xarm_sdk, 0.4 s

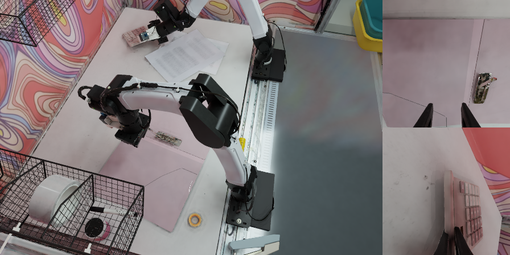R 533 -296 33, 80 2 -60, 52 -50 69, 9. L 361 238 96, -2 0 -100, -18 -98 0, 35. Camera 101 560 810, 13 -49 -86, -97 -25 0
right.set_servo_cartesian([533.1, -295.9, 32.7, 130.9, -24.4, 71.4])
right.set_gripper_position(81)
left.set_servo_cartesian([361.1, 238.3, 96.2, 179.7, 1.0, -10.2])
left.set_gripper_position(308)

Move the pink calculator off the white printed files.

right.set_servo_cartesian([532.0, -295.9, 30.5, 131.5, -24.3, 71.1])
right.set_gripper_position(282)
left.set_servo_cartesian([361.1, 238.1, 96.2, 179.7, 1.0, -10.1])
left.set_gripper_position(317)
